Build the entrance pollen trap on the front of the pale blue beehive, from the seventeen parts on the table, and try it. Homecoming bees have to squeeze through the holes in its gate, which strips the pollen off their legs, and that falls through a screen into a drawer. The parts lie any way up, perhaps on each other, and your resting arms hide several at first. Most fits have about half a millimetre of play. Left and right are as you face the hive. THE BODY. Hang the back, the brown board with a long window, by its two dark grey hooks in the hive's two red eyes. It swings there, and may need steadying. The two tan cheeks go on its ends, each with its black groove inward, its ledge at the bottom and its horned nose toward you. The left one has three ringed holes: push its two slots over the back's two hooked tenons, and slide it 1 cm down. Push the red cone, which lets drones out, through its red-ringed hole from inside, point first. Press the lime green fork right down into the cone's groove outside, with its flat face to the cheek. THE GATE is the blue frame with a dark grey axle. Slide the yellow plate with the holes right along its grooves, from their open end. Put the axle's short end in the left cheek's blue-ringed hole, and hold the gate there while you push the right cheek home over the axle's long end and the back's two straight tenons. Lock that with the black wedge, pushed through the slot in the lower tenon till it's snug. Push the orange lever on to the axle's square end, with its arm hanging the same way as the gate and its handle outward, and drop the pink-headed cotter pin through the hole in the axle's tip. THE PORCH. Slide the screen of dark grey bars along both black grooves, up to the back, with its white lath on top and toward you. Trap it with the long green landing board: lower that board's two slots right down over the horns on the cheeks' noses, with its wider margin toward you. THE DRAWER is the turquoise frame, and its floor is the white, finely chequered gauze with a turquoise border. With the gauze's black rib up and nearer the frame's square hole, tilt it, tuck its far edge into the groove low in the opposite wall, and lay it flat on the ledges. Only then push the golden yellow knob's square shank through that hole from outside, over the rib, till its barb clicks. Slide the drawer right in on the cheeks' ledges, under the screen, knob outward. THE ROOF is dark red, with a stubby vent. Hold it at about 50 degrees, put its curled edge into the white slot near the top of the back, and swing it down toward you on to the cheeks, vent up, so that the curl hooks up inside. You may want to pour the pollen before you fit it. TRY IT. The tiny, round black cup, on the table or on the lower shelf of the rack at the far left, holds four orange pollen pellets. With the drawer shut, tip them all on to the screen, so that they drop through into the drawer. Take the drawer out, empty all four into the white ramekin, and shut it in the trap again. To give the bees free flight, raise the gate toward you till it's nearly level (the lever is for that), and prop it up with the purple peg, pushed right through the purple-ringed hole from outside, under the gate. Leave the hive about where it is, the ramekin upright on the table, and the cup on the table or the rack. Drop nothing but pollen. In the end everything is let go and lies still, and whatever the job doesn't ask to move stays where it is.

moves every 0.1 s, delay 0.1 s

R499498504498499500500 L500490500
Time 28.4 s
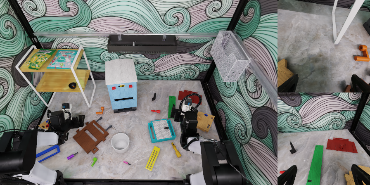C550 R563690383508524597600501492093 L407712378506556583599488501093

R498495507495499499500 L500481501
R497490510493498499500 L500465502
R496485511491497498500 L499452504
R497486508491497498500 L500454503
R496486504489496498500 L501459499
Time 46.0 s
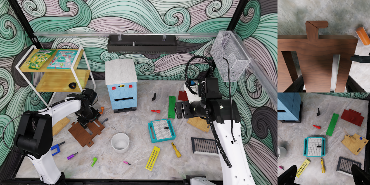C550 R550651354480579557597506525093 L433711367500599515569489572069

R463490527509482508500 L501483516522500503490
R465491524508483507500 L501485514520500503490
R462491525509482508500 L502482515522500503490
R460490525509481508500 L502479518524499502490
R464490521509483507500 L501482516522499502490
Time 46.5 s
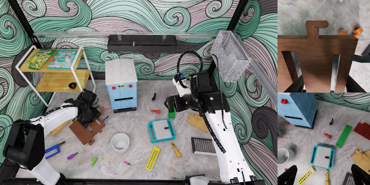C550 R539651363465574557590511542093 L435706368499594533571478567069

R461490520509482508500 L503479518524498502490
R458490519510480508500 L505478520527498503490
R464490516509483507500 L504481519524498502490
R461491516509481508500 L504476519526498502490
R458490516510480509500 L504471521529497501490
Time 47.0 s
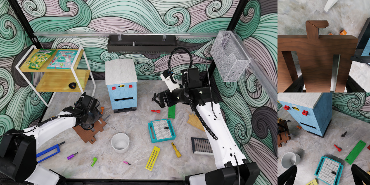C550 R527651370449567554580514558093 L437703369498586551574467559069

R463489512509483508500 L502473519526496501490
R460490511509481508500 L505468517529496499490
R457489510510480509500 L504464517532495499490
R458489508510480509500 L508459515535495497490
R462492506509482508500 L512452516536495495490
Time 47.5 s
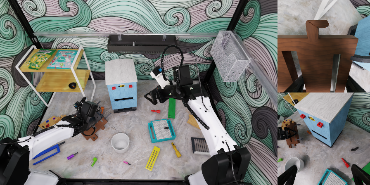C550 R513651375433558547565515574093 L439698369497572569575456549069

R476491502507487506500 L521447521535495491490
R485490500506491504500 L528445523532496488490
R491490498504494503500 L529447523529496486490
R492491498503495503500 L531449520527496485490
R493493498502496502500 L533449518525496484490
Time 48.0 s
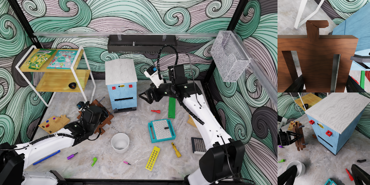C550 R509650376428554544559514580093 L450687372503552585572440534069

R494495498502496502500 L536449517524497483490
R495496498502497501500 L538445516524497481490
R497498499 L538441514524497479490
R498500499 L536442512523497478490
L533447513522492475490
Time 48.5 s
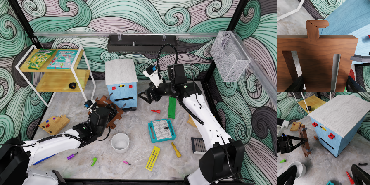C550 R507649376426552542556513582093 L465679373512538592565427522069

L529453516522488473490
L524461518520483471490
L518466518519481469490
L513469517519479468490
L511472515519478466490
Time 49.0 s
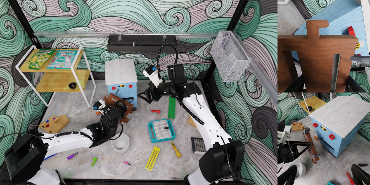C550 R507649376425551542555513582093 L476676377506525597547414519069

L510476511519478466490
L508480507519479466490
L503478504516483471490
L500480503515485473490
L499480504514486475490
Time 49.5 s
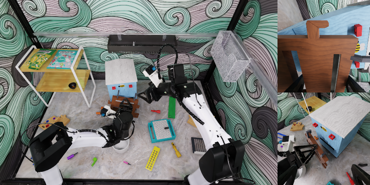C550 R507649376425551542555513582093 L481678379493514599523404515069

L501483504513488477490
L500486505511491481490
L498485506510493484490
L497484508509494486490
L497483509508495488490
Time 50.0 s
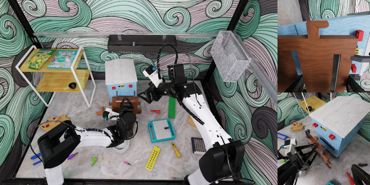C550 R507649376425551542555513582093 L482678380486509599511401511069

L497484509507496489490
L495485508507496490490
L495487507507497491490
L496488505506497492490
L497488504506497492490
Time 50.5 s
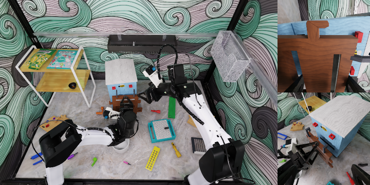C550 R507649376425552542555513582093 L482677382485509599508401510069

L497488504506497492490
L497488504506498492490
L497488503506498492490
L498488502505498493490
L499491501504499495490
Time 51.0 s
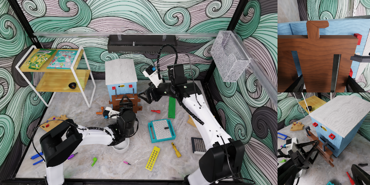C550 R507649376426552542555513582093 L481675383484506599504400507069

L500494500502499497490
L500498500
hold
hold
hold
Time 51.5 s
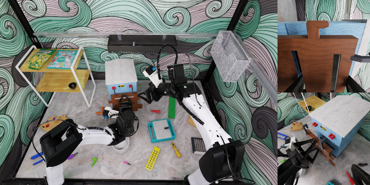C550 R507649376426552542556513582093 L481674383483504598501400504069

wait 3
L500501503
L499500506
L497500511
L496500514500501500490
L498501511
L500502510
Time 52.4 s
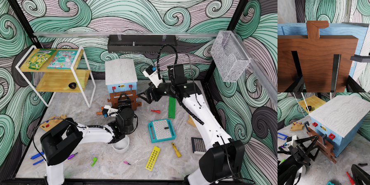C550 R507649376426552542556513582093 L479674386481504598500400504069

L502500509
L502499510
L501498507
L501499507
L502500507
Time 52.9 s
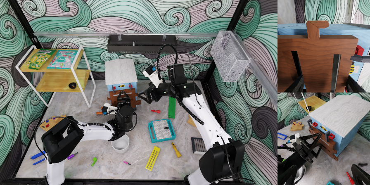C550 R507649376426552542556513582093 L478674389481504598499400504069

L502500506
L502500506
L502500505
L502500504
L502500503
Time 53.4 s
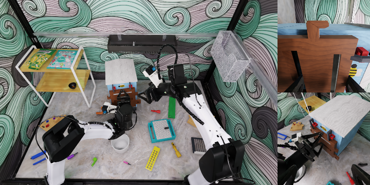C550 R507649376426552542556513582093 L478674391481504598499400504069

L502499502
L502499501
L502499501
L502499501
L502499501
hold
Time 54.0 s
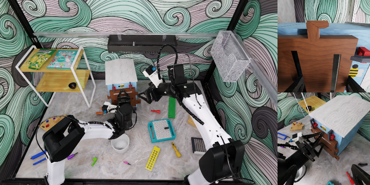C550 R507649376426552542556513582093 L478674391483505598500400505069

hold
hold
hold
hold
L499501500
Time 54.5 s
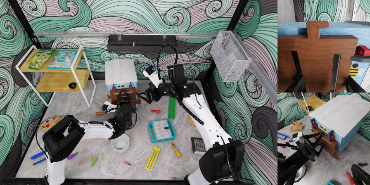C550 R507649376426552542556513582093 L479674392483504598501400505069

L499502500501499500490
L499504500
L499505500
L499504500
L499504499
L499505499
L498506499
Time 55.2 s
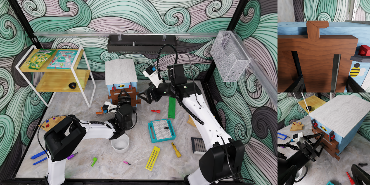C550 R507649376426552542556513582093 L479675392483504598501400504069

L498506499
L498506499
L498506499
L498506499
L498506499
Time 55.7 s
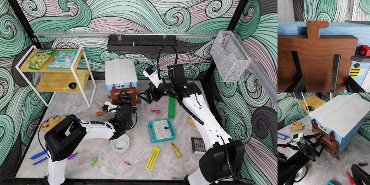C550 R507649376426552542556513582093 L479675392483503598500400503069

L498506499
L498506499
L498505499
L499502499
hold
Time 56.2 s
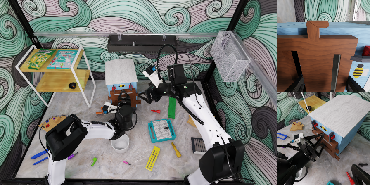C550 R507649376426552542556513582093 L478676392483504598501400504069

hold
L500500499
L500501499
L500502499
hold
L500504499
L501506499
L501508500
L501509500
L501508499
L500507499
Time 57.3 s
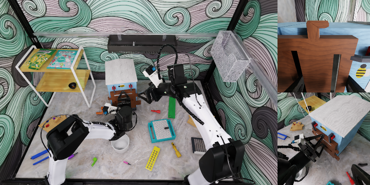C550 R507649376426552542556513582093 L478678392483503598500400503069

L500505499
L501502500
hold
L501502500
hold
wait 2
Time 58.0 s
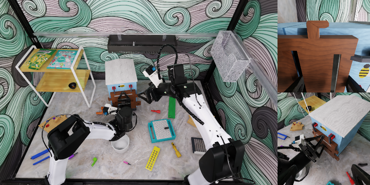C550 R507649376426552542556513582093 L478679392483503598500400503069

hold
hold
hold
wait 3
L500502499500500500514
L500502500500500500513
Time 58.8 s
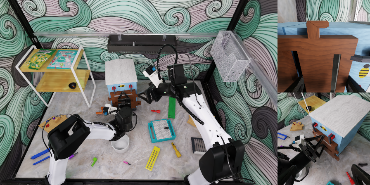C550 R507649376426552542556513582093 L478679392483503598500400503069

L500502499500500500512
hold
L500498499
L500498499
L500498499
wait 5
L500499496
L501499492
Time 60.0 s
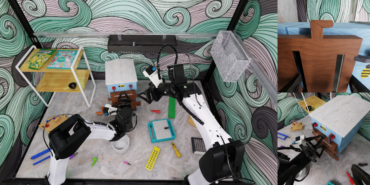C550 R507649376426552542556513582093 L478680392483503598500400503081

L502498486
L503496482
L503496480
L503496483
L501495489
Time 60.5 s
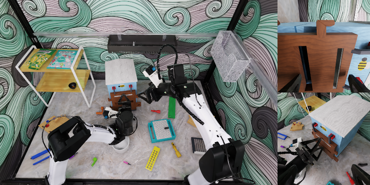C550 R507649376426552542556513582093 L480681386483504599501400504081

L499493492
L499492492
L500492490
L501492489
L501492489
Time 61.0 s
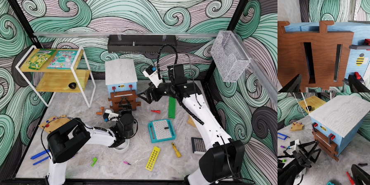C550 R507649376426552542556513582093 L480681383483504598502400504081

L500492492
L499492495
L499492498
L499493499
L500493499
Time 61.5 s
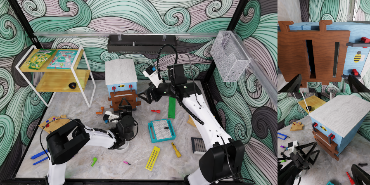C550 R507649376426552542556513582093 L480681381482504598502400504081

L500493499
L500493499
L500495499
L500498499
hold
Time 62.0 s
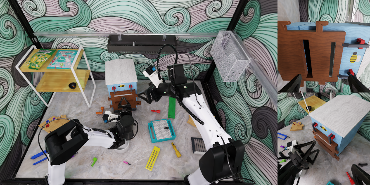C550 R507649376426552542556513582093 L480679381482503598500400503081

hold
hold
hold
hold
hold
hold
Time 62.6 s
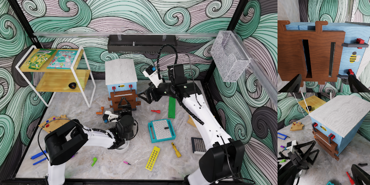C550 R507649376426552542556513582093 L480679381482503598500400503081

hold
hold
hold
hold
hold
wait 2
